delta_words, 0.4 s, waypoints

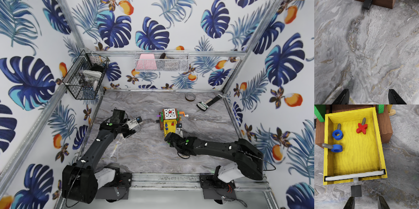R 127 822 377, -4 75 66, 100 8 -4, 29. L -155 762 416, 35 83 44, 47 25 -85, 49. Camera 907, 0 78 63, 100 0 0

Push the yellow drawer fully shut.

R left 12 down 10 away 4 tipaway 8 ccw 5 tipright 3 open 1 L left 18 down 6 near 10 tipnear 2 ccw 8 tipright 14 open 1
